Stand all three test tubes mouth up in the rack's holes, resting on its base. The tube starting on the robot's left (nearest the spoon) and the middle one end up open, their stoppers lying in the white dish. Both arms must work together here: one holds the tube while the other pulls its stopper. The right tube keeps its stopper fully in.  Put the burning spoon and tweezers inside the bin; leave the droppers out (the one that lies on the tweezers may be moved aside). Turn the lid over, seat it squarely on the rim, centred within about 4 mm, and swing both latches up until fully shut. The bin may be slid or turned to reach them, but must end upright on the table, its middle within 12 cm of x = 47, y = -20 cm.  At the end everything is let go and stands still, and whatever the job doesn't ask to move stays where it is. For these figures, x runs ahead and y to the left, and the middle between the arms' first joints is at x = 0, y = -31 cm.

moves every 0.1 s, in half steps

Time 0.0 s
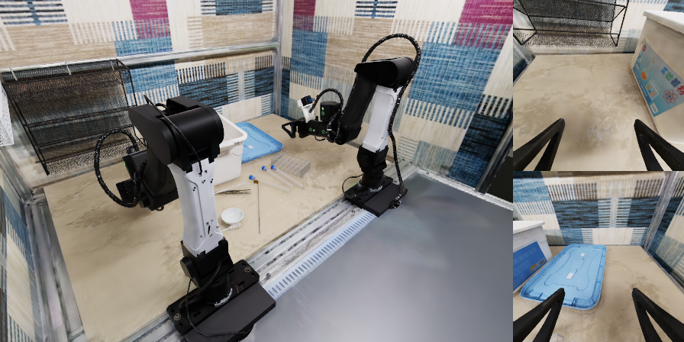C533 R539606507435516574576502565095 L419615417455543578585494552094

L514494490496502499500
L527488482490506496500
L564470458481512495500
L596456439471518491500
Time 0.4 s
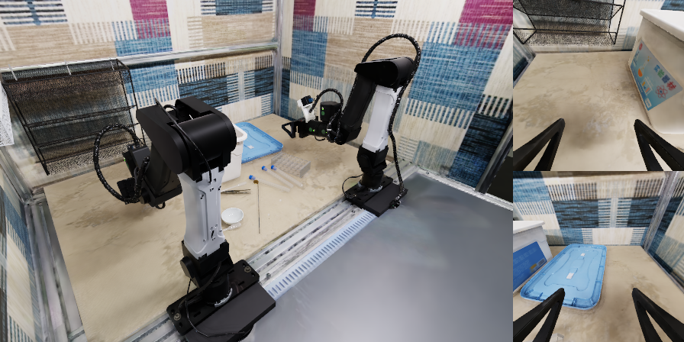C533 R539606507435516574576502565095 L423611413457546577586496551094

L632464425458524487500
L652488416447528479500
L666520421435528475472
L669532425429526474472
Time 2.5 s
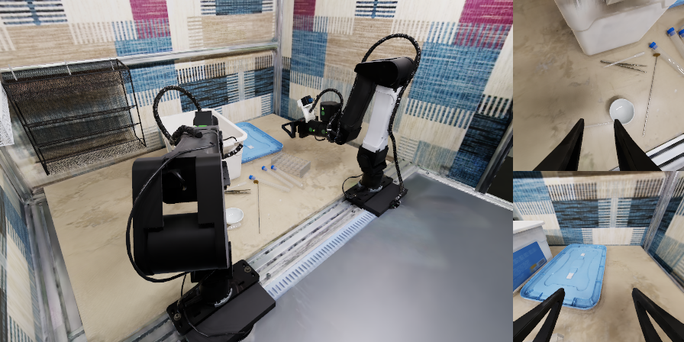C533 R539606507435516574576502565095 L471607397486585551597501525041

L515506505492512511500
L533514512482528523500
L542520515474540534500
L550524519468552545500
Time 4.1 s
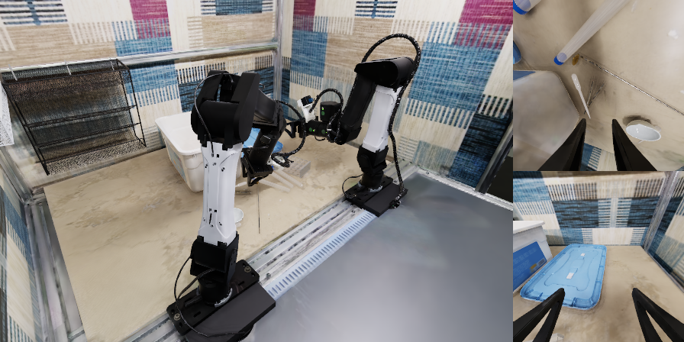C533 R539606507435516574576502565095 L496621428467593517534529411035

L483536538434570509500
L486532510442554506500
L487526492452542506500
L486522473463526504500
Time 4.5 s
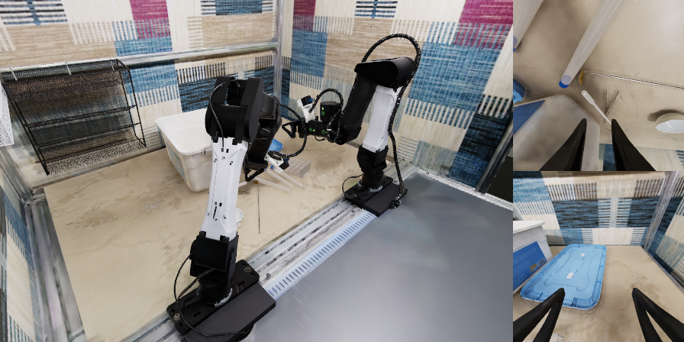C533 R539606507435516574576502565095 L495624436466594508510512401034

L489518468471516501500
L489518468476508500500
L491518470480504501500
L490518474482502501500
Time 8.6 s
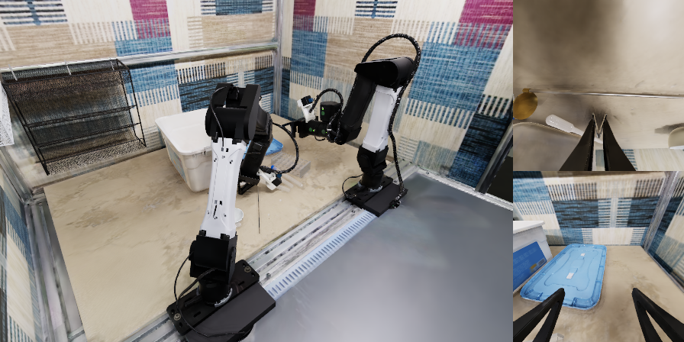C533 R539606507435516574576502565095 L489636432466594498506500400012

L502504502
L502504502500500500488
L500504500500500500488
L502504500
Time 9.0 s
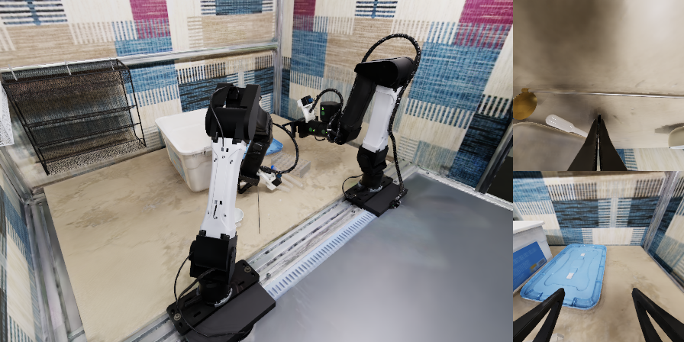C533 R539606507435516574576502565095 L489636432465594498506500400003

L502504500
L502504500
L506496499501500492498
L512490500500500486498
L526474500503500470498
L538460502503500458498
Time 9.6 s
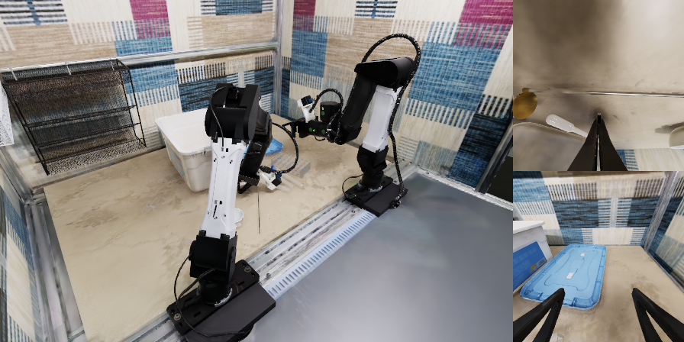C533 R539606507435516574576502565095 L489636432468595498506500400003

L554450503504500452498
L570442504506502450498
L574434494505502458498
L567426485506502466498
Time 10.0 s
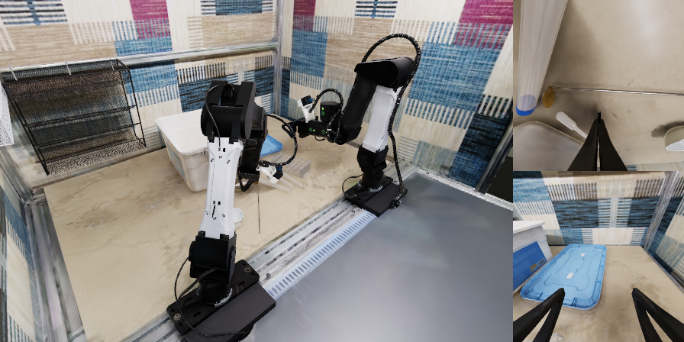C533 R539606507435516574576502565095 L493634433482598498507500400003

L552422478504502474498
L537420472505502483498
L521430473504500489498
L512442476501498492498
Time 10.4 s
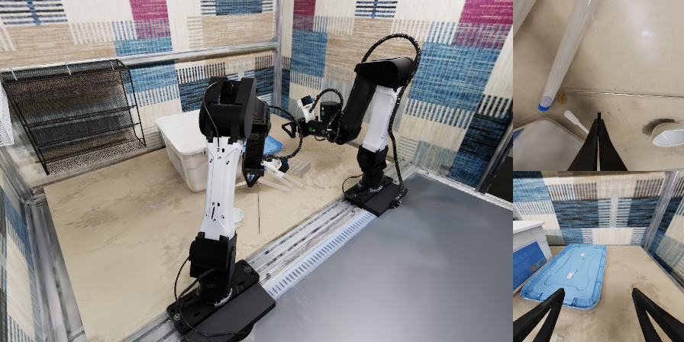C533 R539606507435516574576502565095 L498629432488599501506501400003

L510454479499498494498
L509458481
L509458483
L509458485
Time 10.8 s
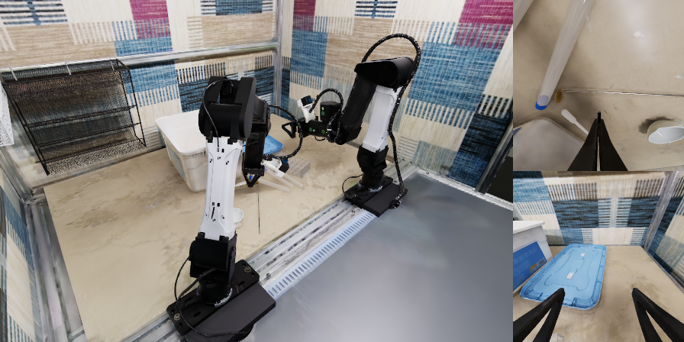C533 R539606507435516574576502565095 L498628430489599499506500400003

L508460489
L507468495
L504482499
L502496502
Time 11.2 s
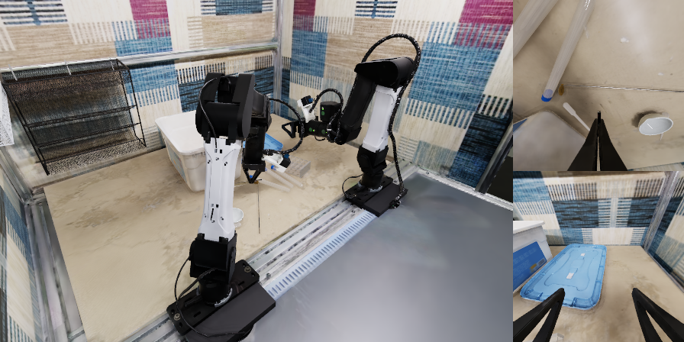C533 R539606507435516574576502565095 L499624429491600500507500400003

L501502504
L501502504
L501502504
L499504504
L499502504
L500502502
L500504502
L500504502
L500504502
L504488501504496501498
L509470497506490501498
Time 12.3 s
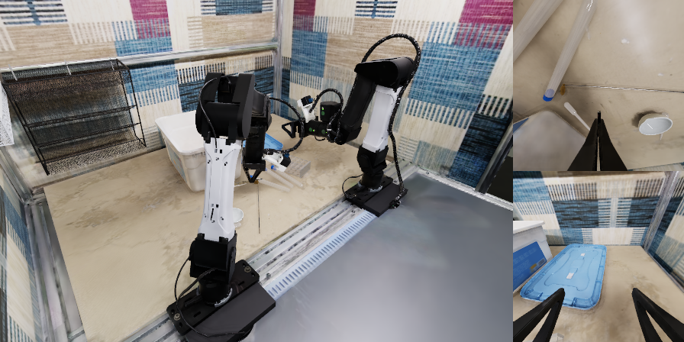C533 R539606507435516574576502565095 L499623429491600500508501400003

L519426493514476500498
L526382488522464502498
L531338483528450503498
L530320477532442503498
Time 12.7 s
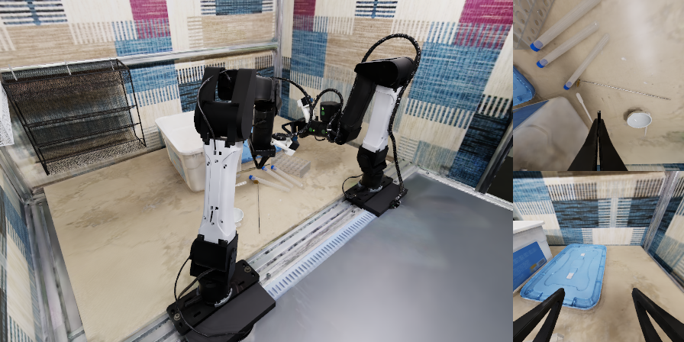C533 R539606507435516574576502565095 L506606430492599511522513403003

L512332476528436503498
L492352474524432504498
L457380491522428502498
L434400505522428500498
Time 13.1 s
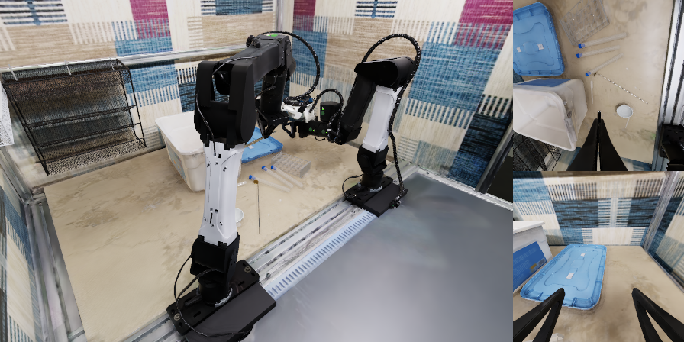C533 R539606507435516574576502565095 L509582429490596525549526417003

L400428530525428496498
L374446550527428494498
L352462570530428491498
L348464584536432490498
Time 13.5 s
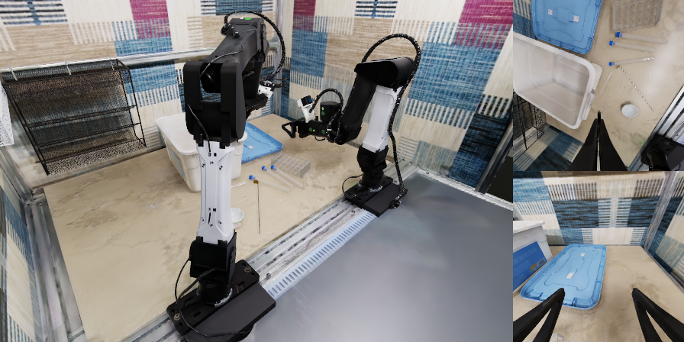C533 R539606507435516574576502565095 L490573436484594531576532444003

L349466598540436489498
L354472607543438487498
L368484608539442486498
L379494603537448484498
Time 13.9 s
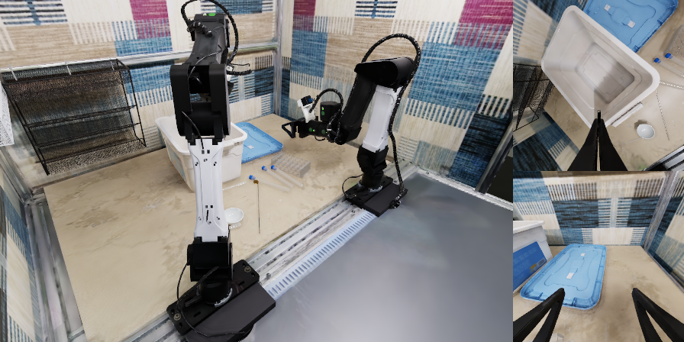C533 R539606507435516574576502565095 L466568449477588541592534478003

L403518591527458484498
L419538582521464485498
L446576568507474485498
L466606559497482483498
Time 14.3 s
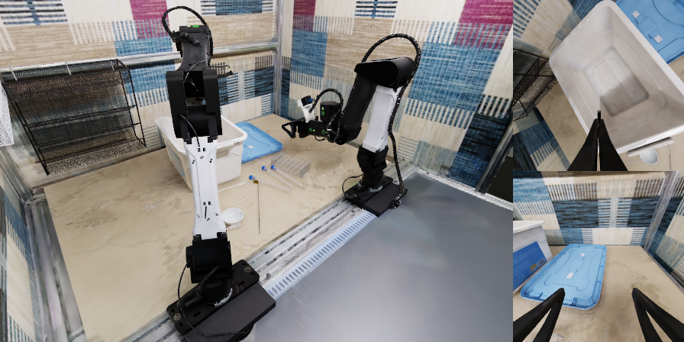C533 R539606507435516574576502565095 L455576458476588541596528497003

L483640550487490484498
L493668541479494482498
L496680536474498483498
L497678532474498483498
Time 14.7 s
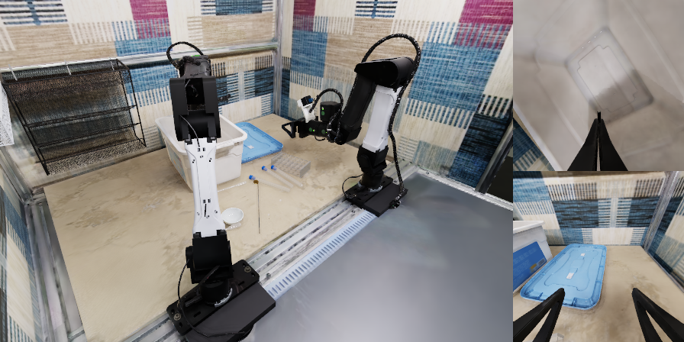C533 R539606507435516574576502565095 L455600462484595528598518495003

L493646527482498487498
L492620521488498490498
L491590517495498493498
L491576517
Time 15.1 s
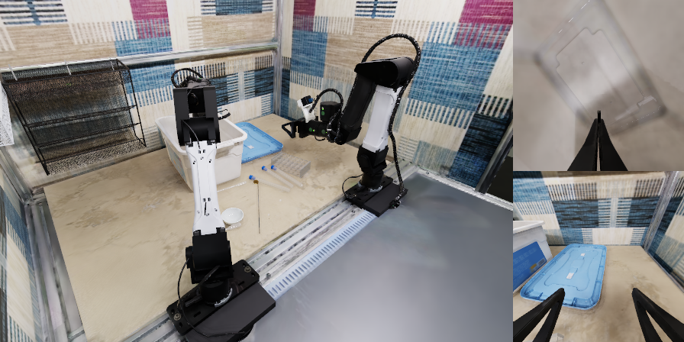C533 R539606507435516574576502565095 L455617464489597520599513494003

L491570517
L491568519
L490568521
L490568521
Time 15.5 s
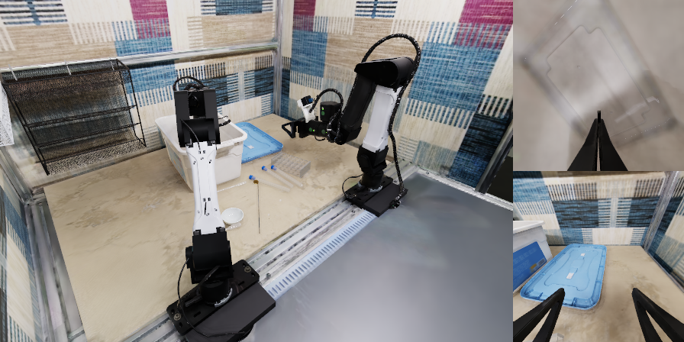C533 R539606507435516574576502565095 L455623466489597521599512494003

L493566519
L493564515
L493562515
L494558513
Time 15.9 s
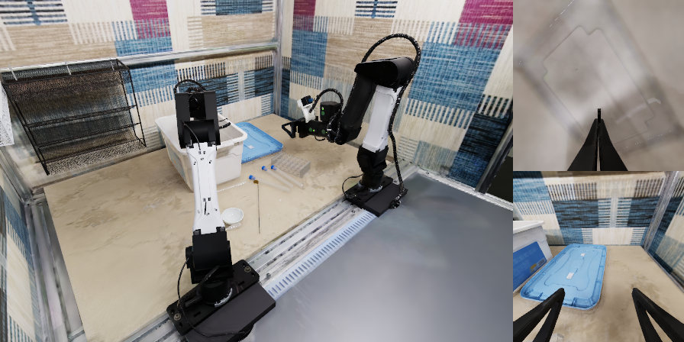C533 R539606507435516574576502565095 L455626467489597521599512494003

L494552509
L495548507
L493548507
L493548507
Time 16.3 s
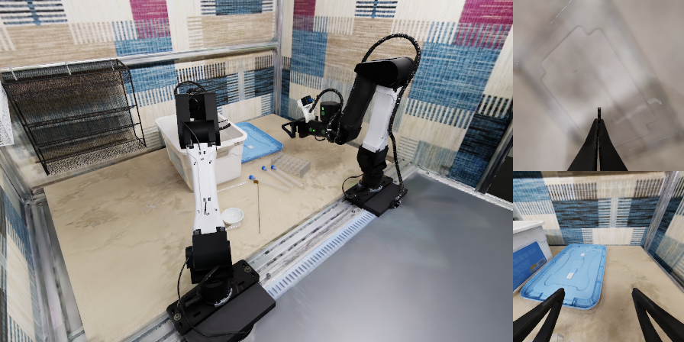C533 R539606507435516574576502565095 L455628468489597521599512494003

L495542505498498500526
L498530500498498500526
L499510494498498500518
L498482498
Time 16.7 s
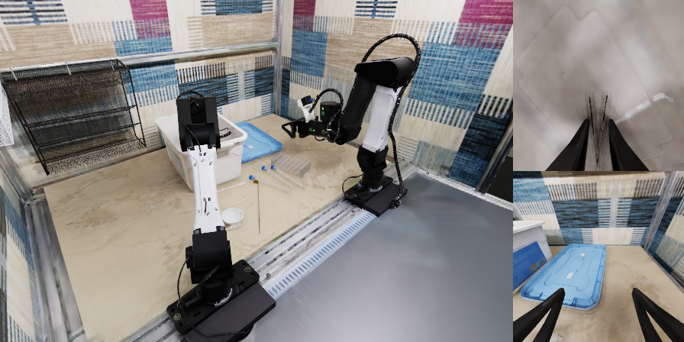C533 R539606507435516574576502565095 L455635468489598519599512495027

L498476500
L498478500
L498478500
L498478500
L498478500
L498480500
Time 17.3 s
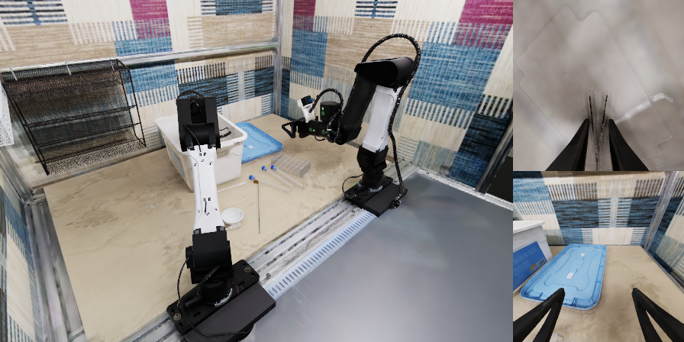C533 R539606507435516574576502565095 L455635469489598519599512495027

L498480500
L498486500
L498494498
hold
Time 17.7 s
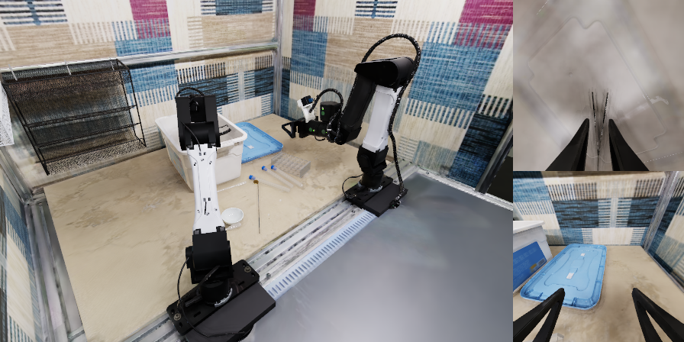C533 R539606507435516574576502565095 L455632469489597521599512495027

hold
hold
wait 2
L500484498504498501500
L501468496508496499500
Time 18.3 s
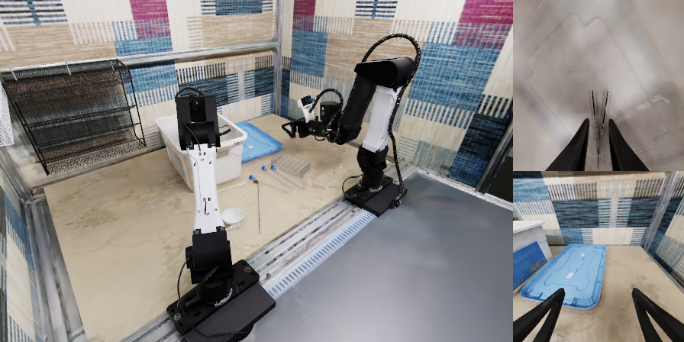C533 R539606507435516574576502565095 L455632468489597520599512496027

L501424492519492497500
L501382496531488495500
L500344498544482493500
L502326502550480490500
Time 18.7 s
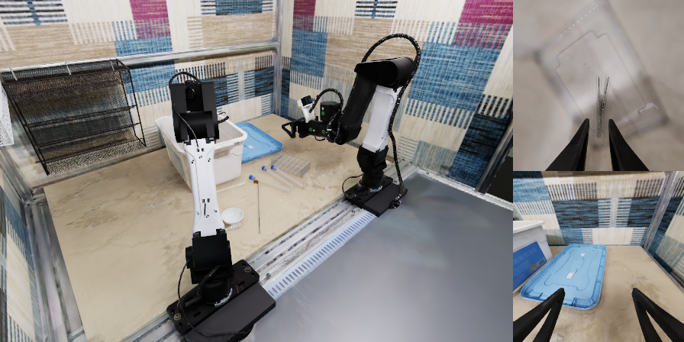C533 R539606507435516574576502565095 L455615464489594531599511503027

L504332501551480488500
L506346499547480488500
L520378487537484488500
L534400479528486489500
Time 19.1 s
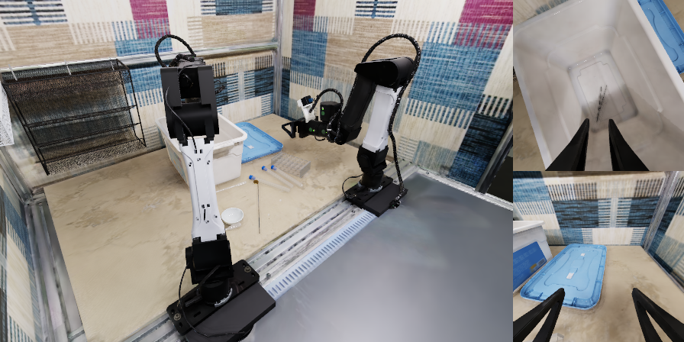C533 R539606507435516574576502565095 L455589460488586550599505515027

L559432463514492490500
L577450450506496491500
L607480429491504492500
L619500411483506493500
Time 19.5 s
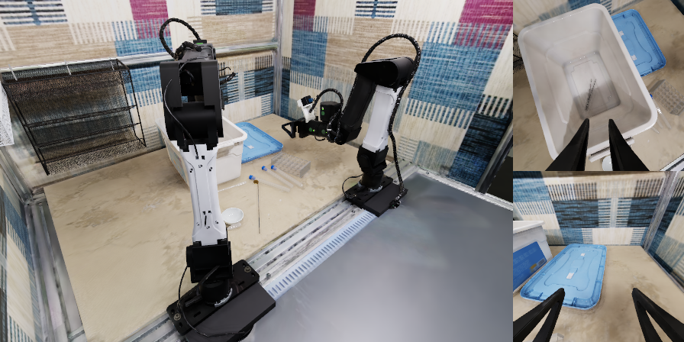C533 R539606507435516574576502565095 L468579451493585553599499515027

L620512401476506496500
L619518396474504498500
L613524397472504497500
L606530398472502499500
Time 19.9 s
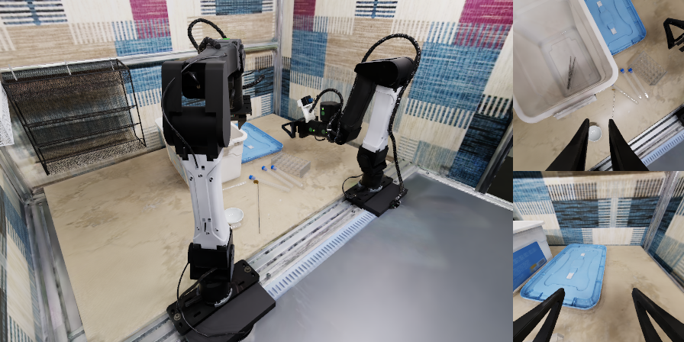C533 R539606507435516574576502565095 L489580434499590543600498508027

L588552411472500499500
L574570421473500502500
L554598442475498502500
L542614458477500504500
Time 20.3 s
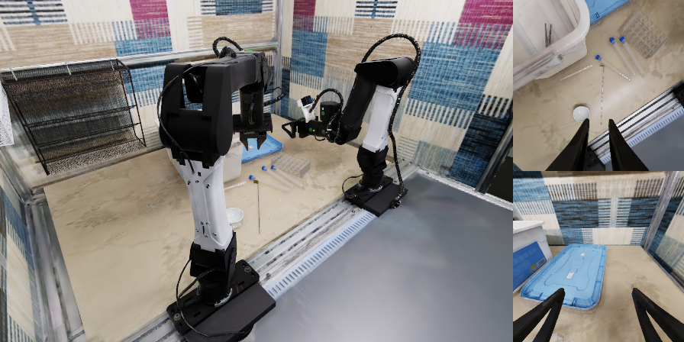C533 R539606507435516574576502565095 L502591420500596529600499504027

L529632483483500503500
L522646502489502502500
L518648513492502501500
L519646519492504499500
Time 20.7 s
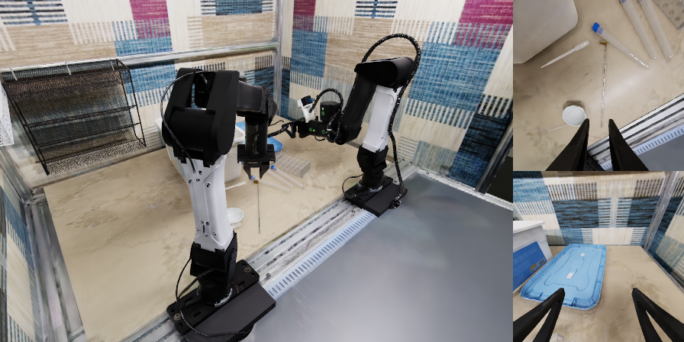C533 R539606507435516574576502565095 L503612414498598519600502504027

L520614524496504497500
L518586523498506498500
L516550523503504496500
L513532518
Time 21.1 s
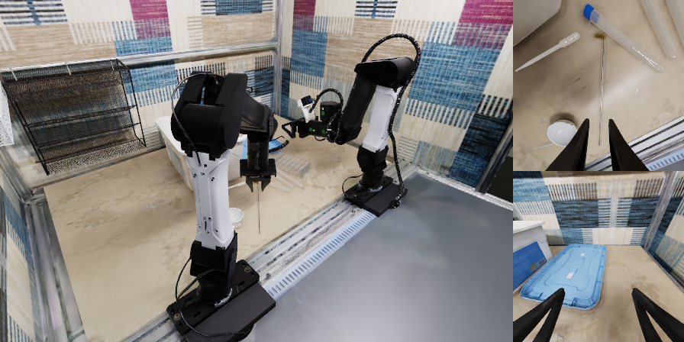C533 R539606507435516574576502565095 L504622417499598519600500504027

L511526508
L508526503496504501500
L506526499494504501500
L505528497493504503500
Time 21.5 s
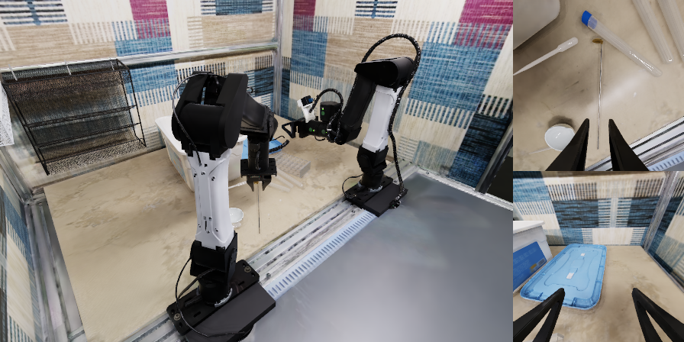C533 R539606507435516574576502565095 L505623418500598519600500504027

L505524497493504503500
L503514496
L502506498
hold
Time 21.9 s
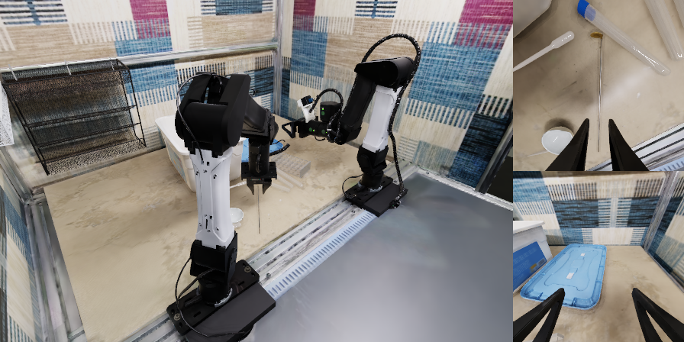C533 R539606507435516574576502565095 L505625417499599517600501502027

hold
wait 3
L500518502
L500536502
L500554502500502500500
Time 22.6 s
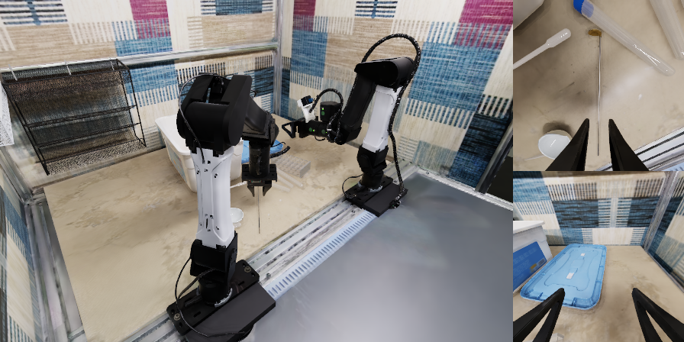C533 R539606507435516574576502565095 L505629417499599516600501502027

L500562502
L501550508
L502540512507500497500
L503520517507500497500
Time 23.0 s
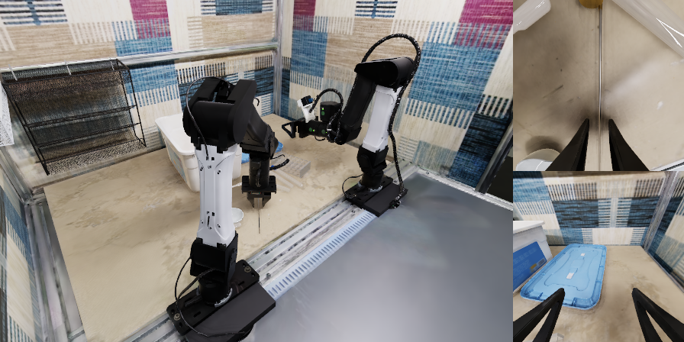C533 R539606507435516574576502565095 L505637416499599515600501501027

L502508514507498497500
L501508508
L497508504
L498508502500498500491
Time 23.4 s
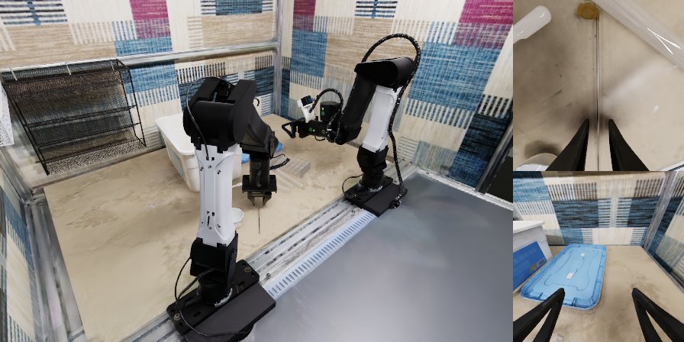C533 R539606507435516574576502565095 L506637417499598518600501500025

L498508502500498500491
L496508499500498500494
L496508499
L496508499
L498508498
L498508498498500500492
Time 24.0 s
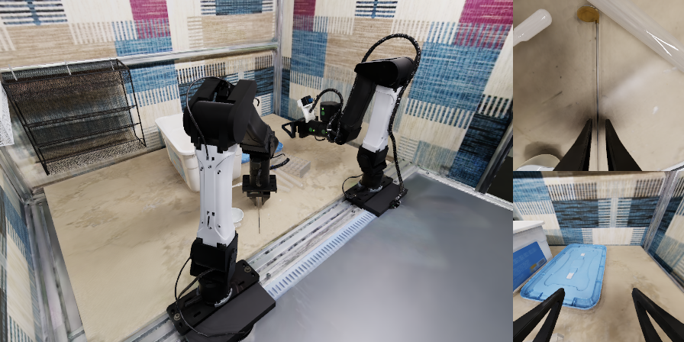C533 R539606507435516574576502565095 L506637418499598518600501500017

L498508498498500500492
L498508498498500500495
L501508494
L501508494
L501508494
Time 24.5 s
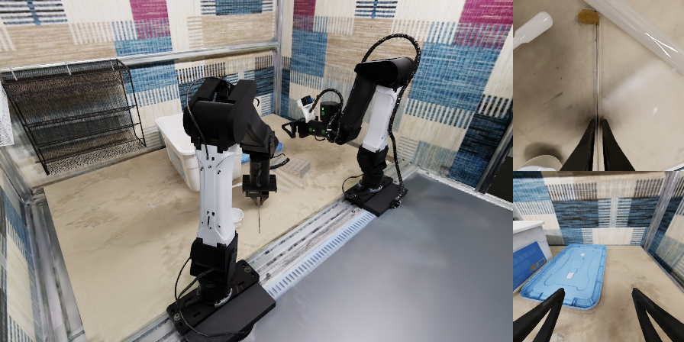C533 R539606507435516574576502565095 L506637418499598519600501500011

L499508496496500499489
L499508496496500499489
L499508494
L499508494
L499508494
L499490494
L499476494
L507452493
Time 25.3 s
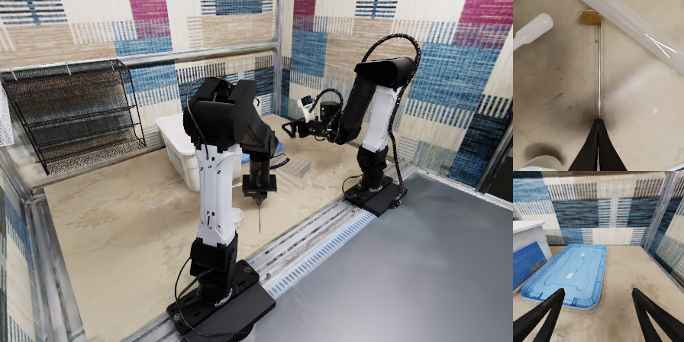C533 R539606507435516574576502565095 L506637418499598518600501500002

L515428496
L522420500
L528420505
L520434503507498497499
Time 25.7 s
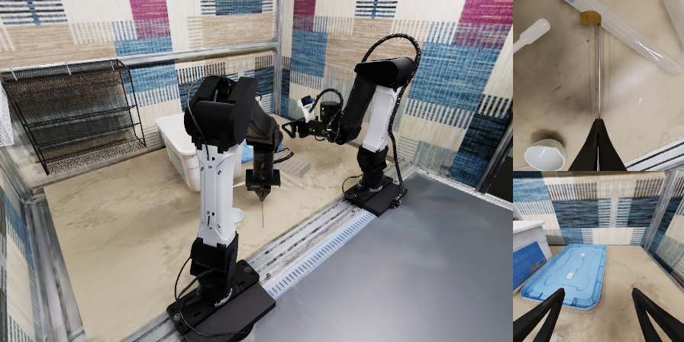C533 R539606507435516574576502565095 L509631417499599514600501499002

L510446504509496497499
L501454504509496497499
L503456509509496497499
L503458509509496497499
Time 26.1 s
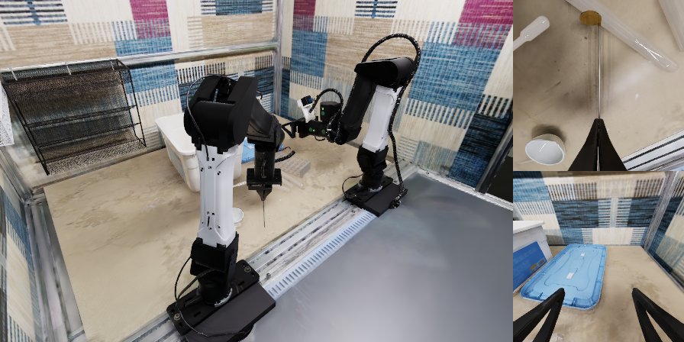C533 R539606507435516574576502565095 L509630416499599513600501500002

L502456511511496498499
L504460513511498498499
L504472511508498499499
L501490506
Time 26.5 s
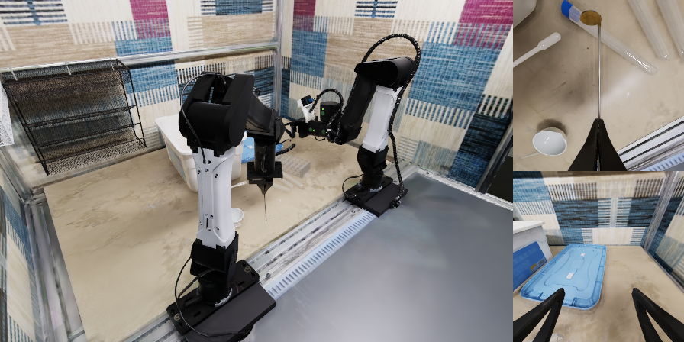C533 R539606507435516574576502565095 L510625417500598518600499501002

hold
L496504499
L496504499
L498504500
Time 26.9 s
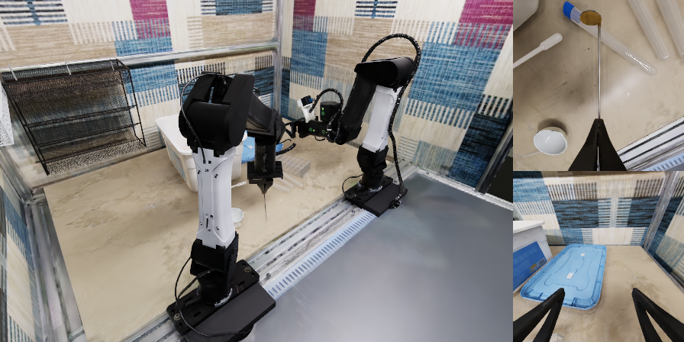C533 R539606507435516574576502565095 L509625418500598518600500501002

L498504500
L500504500
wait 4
R494500499492506501500 L502486498500496498499
R490500496485512504500 L505470497501490496499
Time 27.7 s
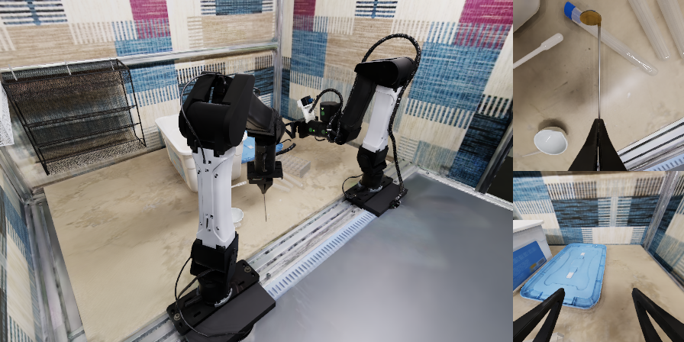C533 R538606506436518574576503565095 L509625417499598517600501502002

R479496492466530506500 L508422491503476492499
R473492493452544510500 L514378490508462487499
R472496495436560509500 L514340490513452484499
R486518498422570503500 L507328485513444482499
